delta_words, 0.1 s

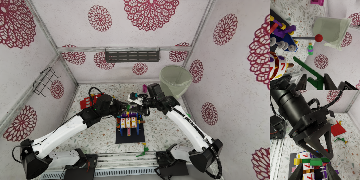R -18 556 347, -85 51 12, 8 -10 99, 39. L -60 598 376, 69 50 53, 28 -85 45, 27. Camera 884, 0 76 65, 100 0 0

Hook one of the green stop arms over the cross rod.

R left 8 down 7 away 4 tipaway 0 open 1 L right 0 close 27
